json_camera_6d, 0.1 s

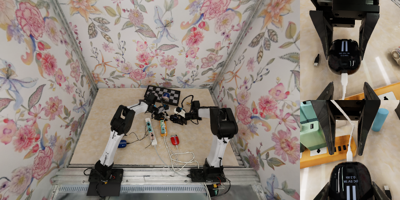R 192 145 977, -83 22 52, 21 -74 64, 57. L 128 136 974, 83 48 27, -19 72 -67, 44. Camera 890, -1 -64 -77
{"right": {"position": [0.192, 0.145, 0.977], "rotation": [-0.523, -0.637, -0.567, 0.205, -0.739, 0.641], "gripper": 0.057}, "left": {"position": [0.128, 0.136, 0.974], "rotation": [0.516, -0.506, -0.691, -0.194, 0.717, -0.670], "gripper": 0.044}}

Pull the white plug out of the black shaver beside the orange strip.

{"right": {"position": [0.192, 0.145, 0.977], "rotation": [-0.523, -0.636, -0.567, 0.205, -0.740, 0.640], "gripper": 0.046}, "left": {"position": [0.137, 0.133, 0.975], "rotation": [0.501, -0.488, -0.715, -0.210, 0.732, -0.648], "gripper": 0.039}}
